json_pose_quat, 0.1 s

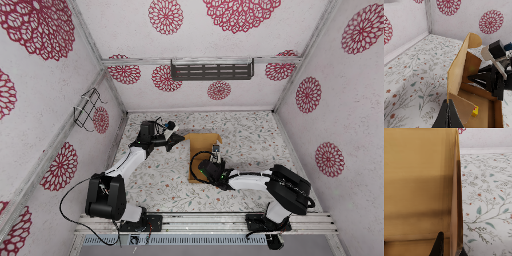R 310 -68 111, 91 -9 -40, -10 -100 0, 12. L 345 102 228, 30 -91 -29, -94 -33 5, 2. Camera -126 41 891, 63 1 -78, -1 -100 -2
{"right": {"position": [0.310, -0.068, 0.111], "rotation": [0.029, 0.835, -0.040, 0.547], "gripper": 0.012}, "left": {"position": [0.345, 0.102, 0.228], "rotation": [0.362, 0.663, -0.452, 0.474], "gripper": 0.002}}

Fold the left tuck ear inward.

{"right": {"position": [0.311, -0.067, 0.116], "rotation": [0.042, 0.824, -0.045, 0.563], "gripper": 0.030}, "left": {"position": [0.346, 0.104, 0.230], "rotation": [0.359, 0.665, -0.449, 0.477], "gripper": 0.000}}
